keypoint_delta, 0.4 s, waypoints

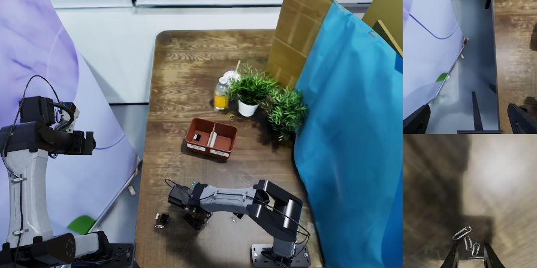R 5 951 233, 1 100 -1, 67 0 74, 30. L -371 653 385, 0 89 46, 100 0 0, 92. Camera 965, 1 84 55, 100 -1 0

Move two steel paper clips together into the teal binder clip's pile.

R503502500505501501499501494 L500500500505500500496499500
